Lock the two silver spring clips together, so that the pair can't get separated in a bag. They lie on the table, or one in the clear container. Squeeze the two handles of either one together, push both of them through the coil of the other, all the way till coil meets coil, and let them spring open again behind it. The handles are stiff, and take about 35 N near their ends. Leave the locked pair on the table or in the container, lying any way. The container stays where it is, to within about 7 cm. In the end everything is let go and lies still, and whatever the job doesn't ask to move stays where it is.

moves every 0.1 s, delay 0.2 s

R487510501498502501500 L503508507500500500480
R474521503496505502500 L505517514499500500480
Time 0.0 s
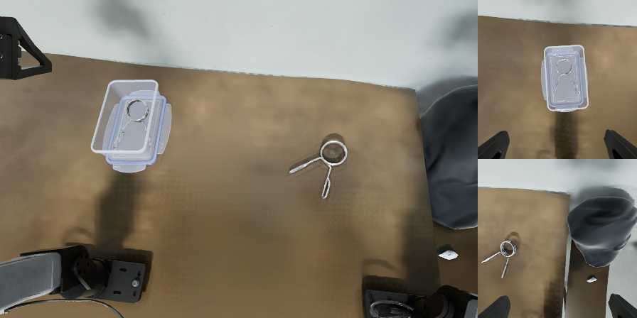C567 R592563292504588548600499493092 L418568315505588547600499490092

R458535504493510503500 L508528524498499500490
R453539504492517503500 L511534531498498501500
R452542504491525504500 L512538537498497501500
R453545506490531504500 L511540539499496501500
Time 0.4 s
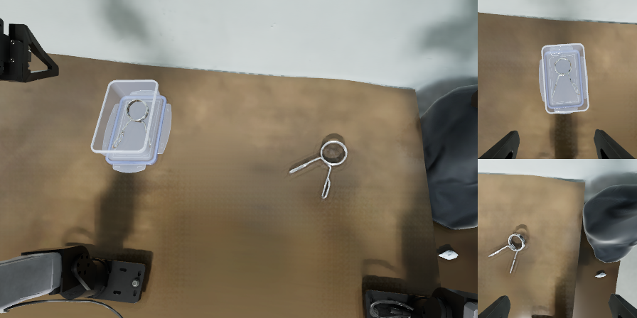C567 R581572293501592540600502495092 L420574317506589545599499490073

R453552508487535505500 L510540539499495501500
R452557509485537505500 L510541538499495501500
R453559508485537505500 L510543536499496501500
R454559506485536505500 L509545534499496501500
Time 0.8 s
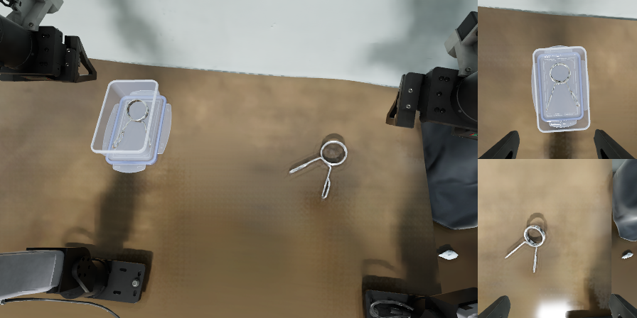C567 R561587294503597525597503475092 L424588327504592539600499491073

R458561504486532505500 L508546529499496501500
R459563502487529505500 L507546526500496501500
R469559499489523505500 L505541519501497501500
R477554498491519505500 L504536515
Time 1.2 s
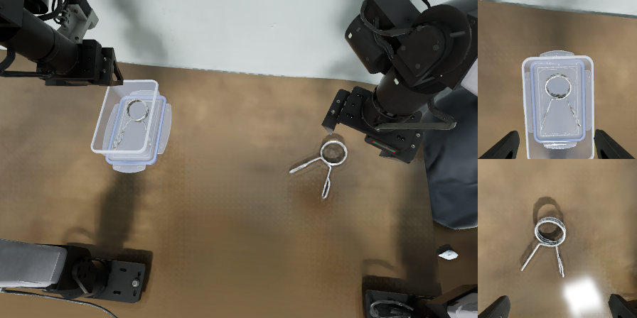C567 R546607297505600508586500448092 L426603335503594535600499494073

R487535497495513504500 L503522511
R493518497497508502500 L503511509
R496506496498505501500 L502504507
R498504494497503500500 L502503504
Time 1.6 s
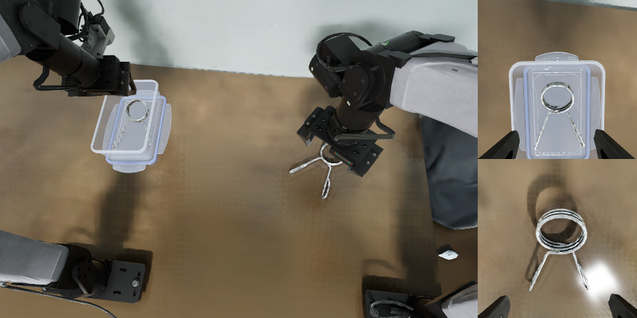C567 R539621298502600501576499435092 L427614338502594535600500496073

R499504492496502500500 L502504501
R500504491496501499500 L501505500
R500504492496501499500 L500504499
R501504492496500499500 L500503499
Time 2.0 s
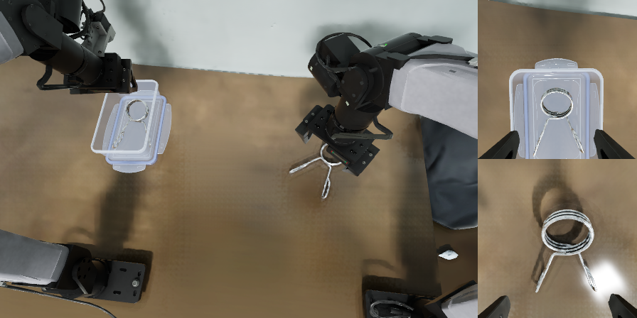C567 R538622299500600502574501433092 L427614340501593537600500496073

R503504493496500499500
R503502493497500498500
R503501495
R503500496
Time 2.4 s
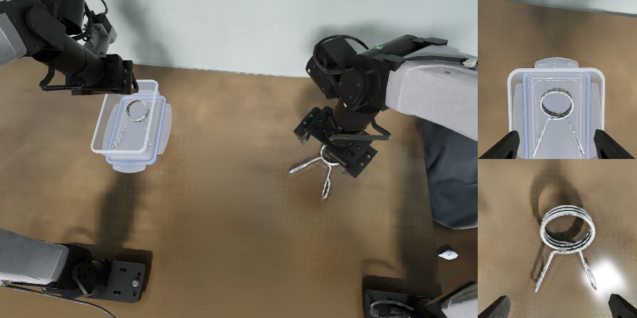C567 R538623298500600500574500433092 L427614340501593537600500497073

R502500498
hold
hold
hold
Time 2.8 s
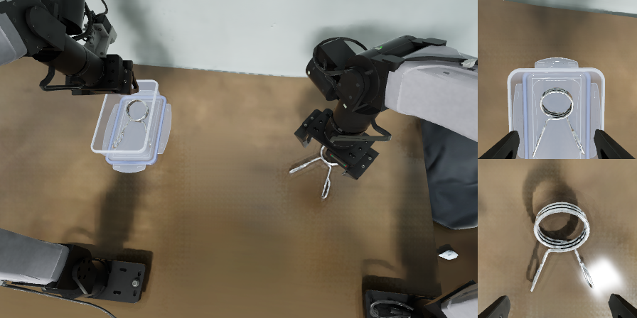C567 R538623297501600499574499433092 L427615340501593537600500497073

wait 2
R501505500 L500507500
R501511500 L500514501
R502518500 L500523502
R501522504 L500527505500501501500
R499523508504500502500 L500527507
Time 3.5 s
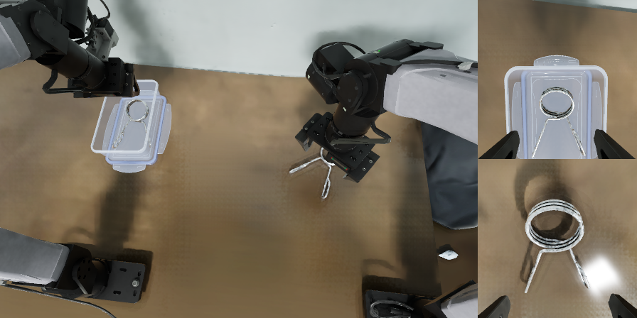C567 R539625295502600496574496433092 L427618339501594535600500497073

R498522511505500502500 L500525509503501501500
R498519512505500502500 L500521509504501501500
R497517512505500502500 L500518509504501501500
R496514511505500502500 L501515509504501500500
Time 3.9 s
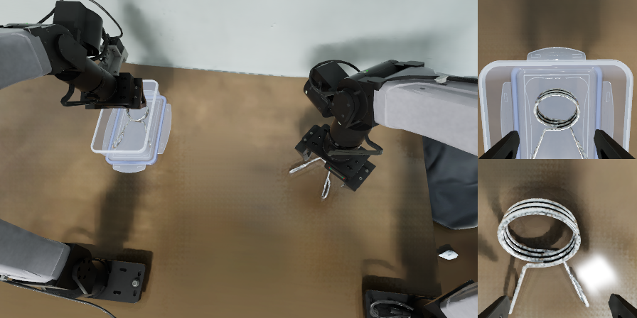C567 R540632293503600494574494433092 L427628339500595533600501496073

R496513509505500502500 L500514508503501500500
R494509507505500502500 L500512507503501500500
R493506505505500502500 L500510506
R492503504505500502500 L500507505
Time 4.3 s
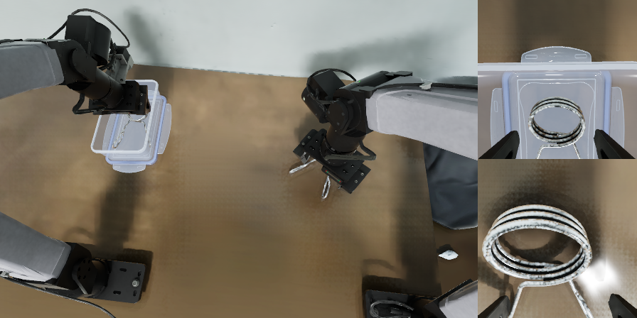C567 R539636293503600494574494433092 L427634340500594533600501496073

R492502504504500502500 L500506505
R494500506504501502500 L500503505
R496499508504501502500 L500502503
R497499508504501502500 L500500503
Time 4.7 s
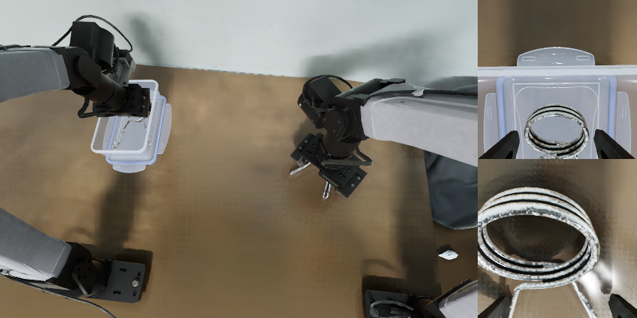C567 R538638292503600495574495433092 L427636340500594534600501496073

R497499508504501502500
R497499508504501502500
R497499506503500501500
R498499504
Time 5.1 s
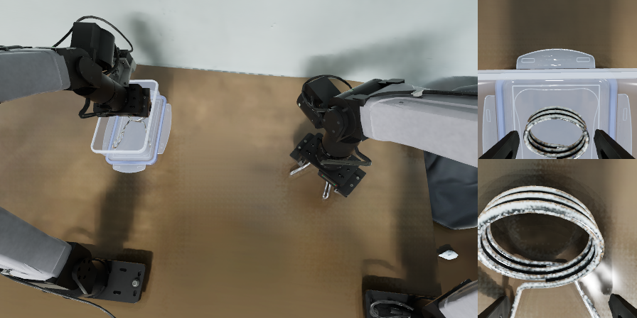C567 R538638293502600496574496433092 L427637341500594535600501496073

R499499503
R500499502
hold
hold
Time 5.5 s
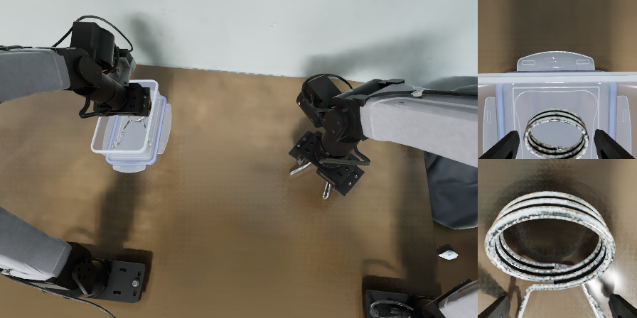C567 R537638294501600498574498433092 L427636341500593536600501496073

hold
R500499500501500500460 L500500499500500500460
R500499500501500500460 L500500499500500500460
R500499500501500500460 L500500499500500500460
R500499500500500501460 L500500499500500500460
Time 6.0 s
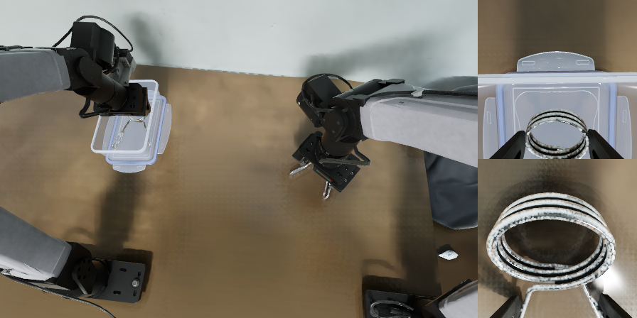C567 R537638294501600498574498433065 L427636341500593536600501496060

R499498500501500501460 L500500499500500500460
R499498501501500501467
R499499501501500501473
R499498501501500501473
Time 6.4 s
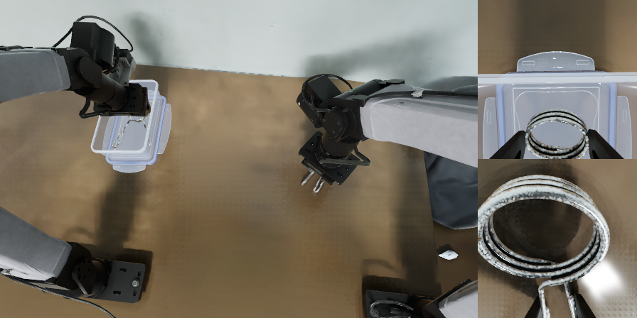C567 R537638294502600498574497433028 L427636341500593536600501496059

R499499501501500501473
R497491504499501502490 L500481500
R494484508498503504490 L500463500
R488475516495509511490 L502435499501499498490
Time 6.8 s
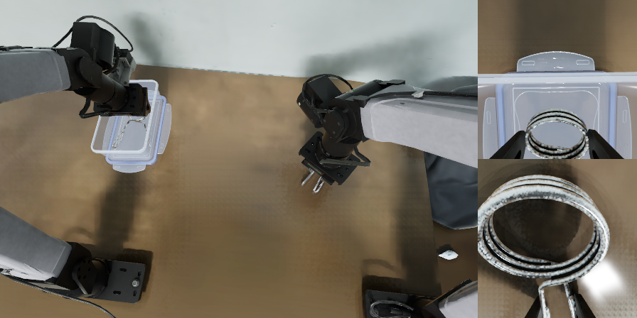C567 R537638294502600498574498433028 L427636341500593536600501496059

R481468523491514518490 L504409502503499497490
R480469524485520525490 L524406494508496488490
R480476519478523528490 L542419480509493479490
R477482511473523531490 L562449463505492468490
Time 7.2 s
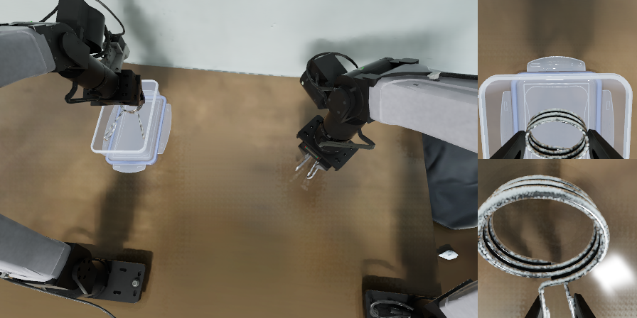C567 R533630301490599500568507427028 L428623343501593537600501496059

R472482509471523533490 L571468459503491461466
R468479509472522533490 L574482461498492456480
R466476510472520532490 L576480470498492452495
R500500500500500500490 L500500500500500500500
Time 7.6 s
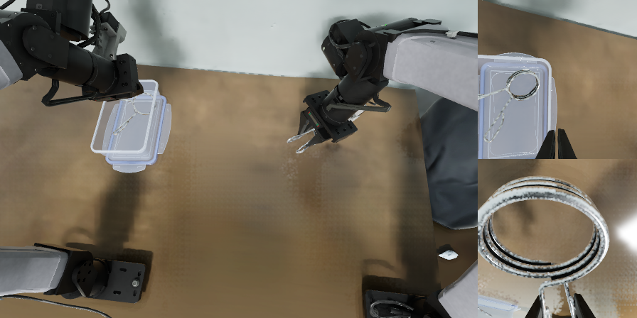C567 R528624310461592489547510413028 L445609332521588543597477500002

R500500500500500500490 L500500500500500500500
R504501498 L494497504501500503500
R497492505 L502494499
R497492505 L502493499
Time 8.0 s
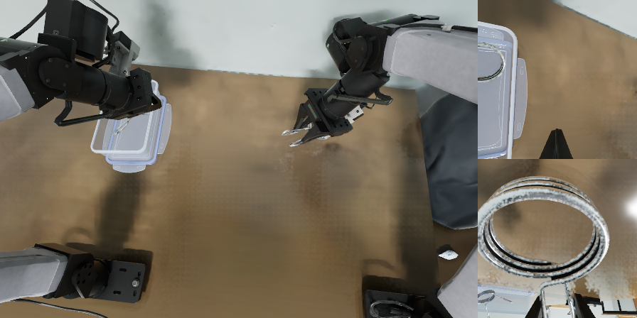C567 R526624312453587486539506408027 L453612327531586541593464503000

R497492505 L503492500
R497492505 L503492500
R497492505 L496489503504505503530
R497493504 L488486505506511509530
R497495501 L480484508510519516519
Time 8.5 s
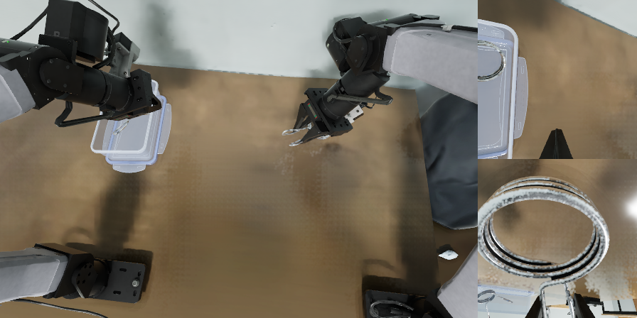C567 R526624312453587486539507408027 L453612327531586540593465503005

R497497498 L475481512512525522500
R498498498 L472483514513529526500
R499499498 L471487513512531529500
R500500498 L471493511510533531500
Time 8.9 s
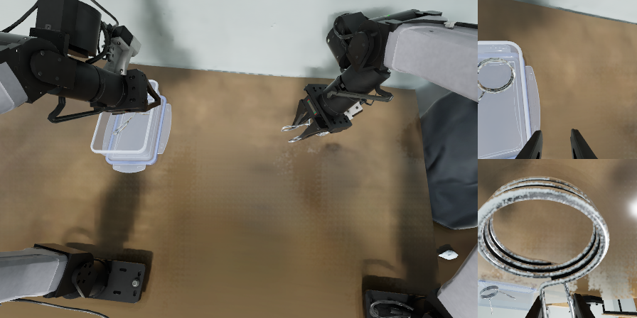C567 R525622313451587487539509408027 L449610329527586542596478484029

R501501497 L471497511508534532500
R501502497 L472497511507534532500
R501502498 L472497512506534532500
L472497512504534532500
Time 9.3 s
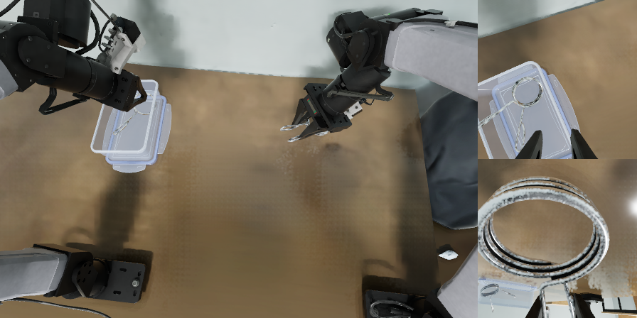C567 R525622313451586487539508408027 L442608332517588545588507454029

L471497513503535533500
L471498512501535533500
L470499512499535533500
L470501512497534532500
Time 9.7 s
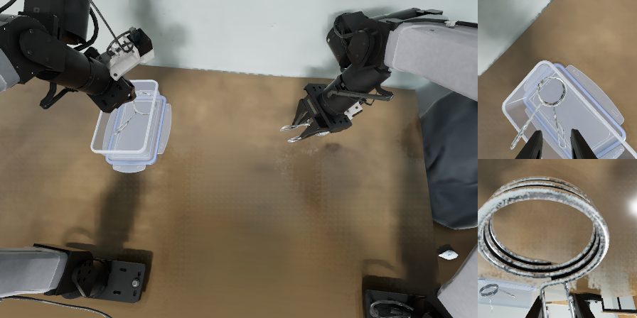C567 R525622313451586487539508408027 L436609334506589545562532429029

L469503513496533531500
L472508511496530528500
L475510511496527525500
L483506510498518517500
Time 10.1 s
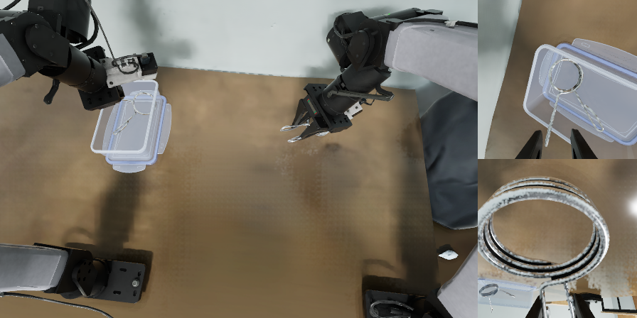C567 R525622313451586487540508409027 L429612336495590543524543413029

L488504508499511511500
L491503505499505506500
L492503503499502504500
L493503503
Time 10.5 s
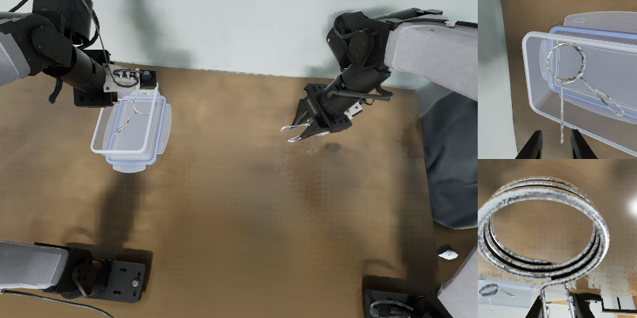C567 R525622313451586487540508409027 L426613338489590543501543410029

L493503503
L495503502
L497500502
L499498502
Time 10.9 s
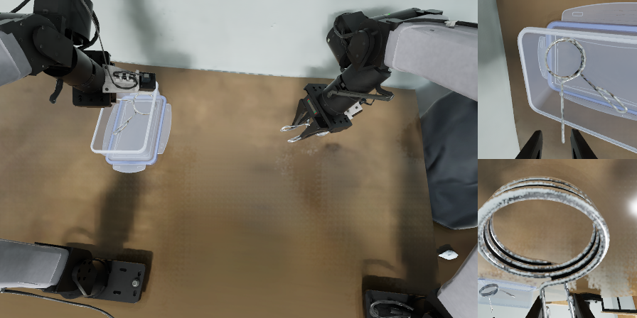C567 R525622313451586487540508409027 L424614338488590542499542409029

L500498502
L500498502
L500498502
L500498502
L500498502
L501497502
L501498502
L501498501
L501498501
hold
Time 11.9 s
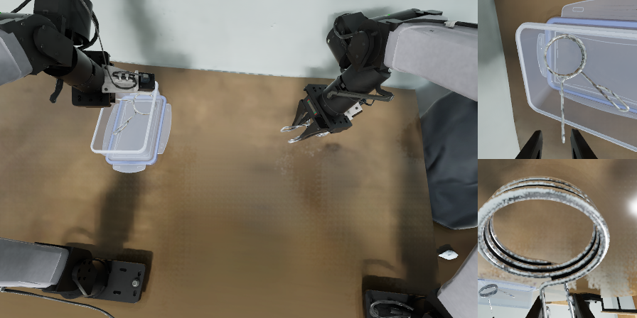C567 R525622313451586486540508409027 L424615338487590542499542409029

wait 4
L499506500
L498512501500498501500
L497519503499497502500
L496526502498496502500
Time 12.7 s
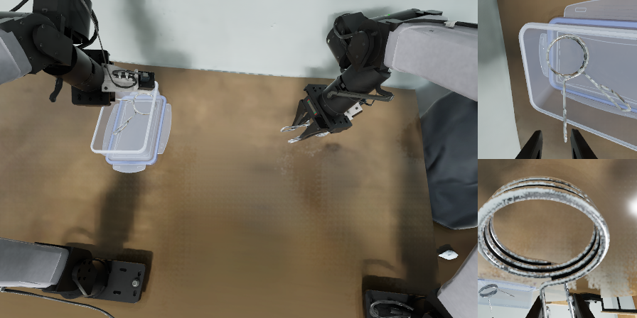C567 R525622313451586486540508409027 L424614339487589543499543410029

L495528501498496502500
L494527499498497501500
L495523499
L495521499
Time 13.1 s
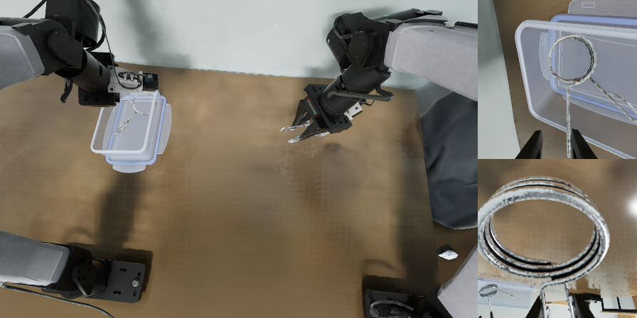C567 R525622313451586486540508409027 L423619342485589543499543410029

L495519497
L495518496
L496515494
L497513493
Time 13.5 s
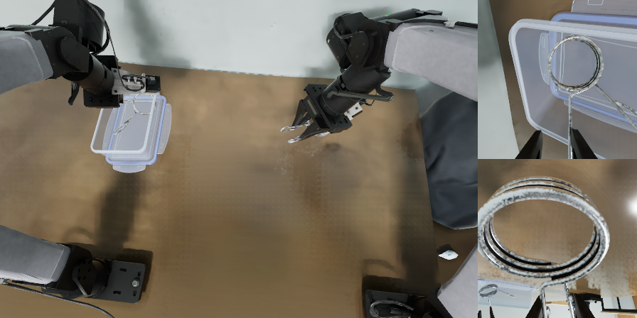C567 R525622313451586486540508409027 L422622344484589543500544410029

L497512492497499500500
L497512491497499500500
L497512491497499500500
L497513490497499500500
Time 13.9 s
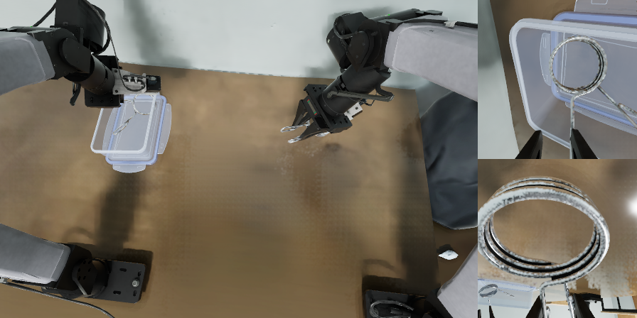C567 R525622313451586486540508409027 L422623344484588544500544410029

L497510492497499500500
L498506495
hold
hold
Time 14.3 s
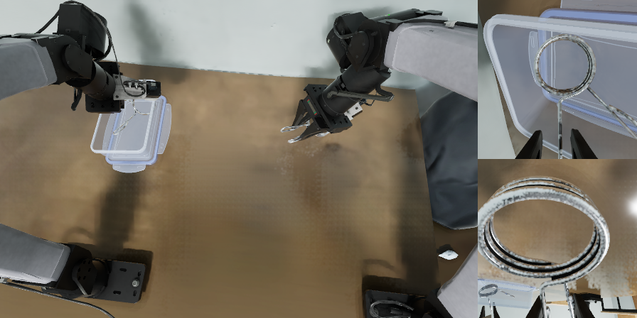C567 R525622313451586486540508409027 L421625342484589542500542409029

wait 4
L500503501
L499506501
L499506501
L499504501
L500500502
L500499502501500500471
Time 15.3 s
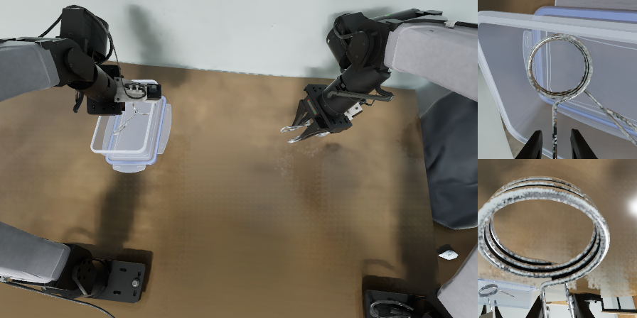C567 R525622313451586486540508409027 L421627342484590541501541409029

L500499501501500500471
L500499501501500500490
hold
hold
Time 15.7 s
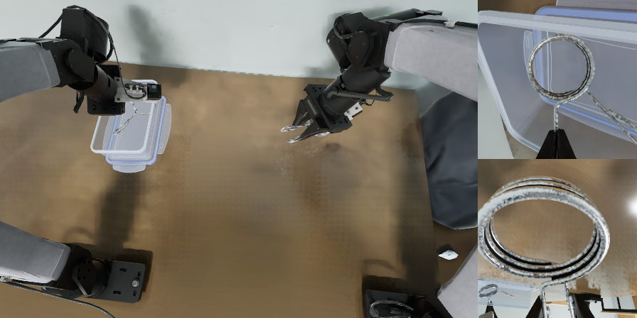C567 R525622313451586486540508409027 L421627342484590541501542409004

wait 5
L500492500
L500485500
L500474500
L500462499
L500449501
L499439501
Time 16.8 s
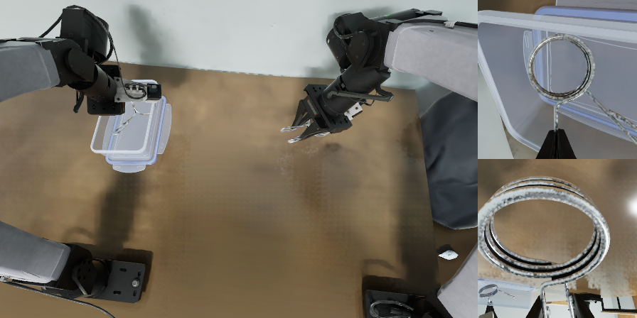C567 R525622313451586486540508409027 L421627342484590540501541409004

L499438498
L498443493
L498452490
L498458489
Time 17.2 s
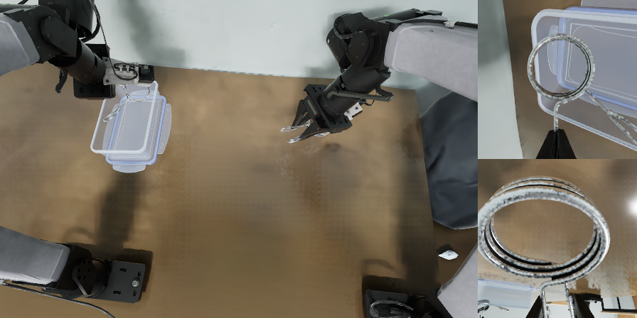C567 R525622313451586486540508409026 L421614344484589542501543410004

L499468490
L499474492
L499478493
L500479495
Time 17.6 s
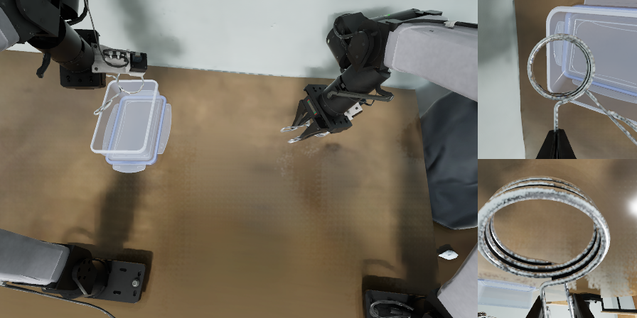C567 R525622313451586486540508409026 L421607343483590541501541409004

L500478497
L500477498
L500480499
L500487499
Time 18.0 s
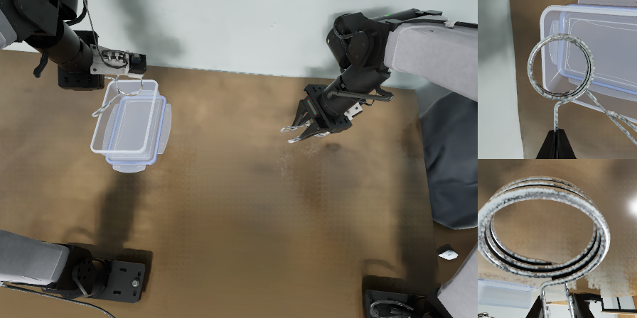C567 R525622313451586486540508409026 L421606342483590539501540408004

L500497499
L500502499
L500502500
L500502501
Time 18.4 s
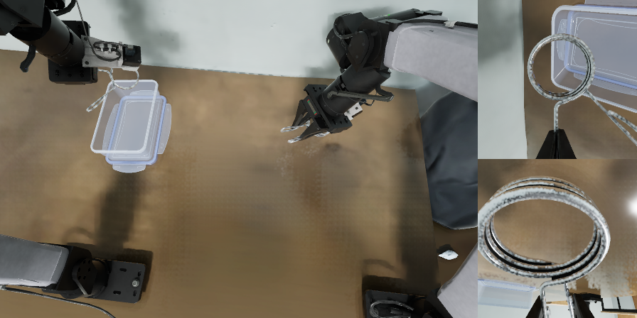C567 R525622313451586486540508409026 L421601341483589542501543410004

L500502502
L500502502
L500502502
L500501502
L501501502
L501501502
L500501502
L501502501
L501502501
L500502501
L500502501
L500502501
L500502501
L514502494501496496496
L528501487503493493496
L544502477506487485496
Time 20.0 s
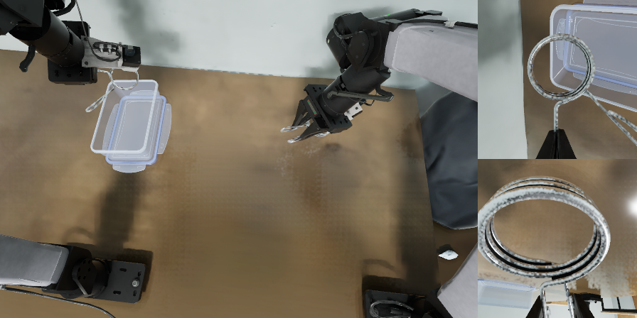C567 R525622313451586486540508409026 L420601341483589542501542409004

L555502468508481479496
L556498465509475473496
L555496468510472469496
L554500470507470466496
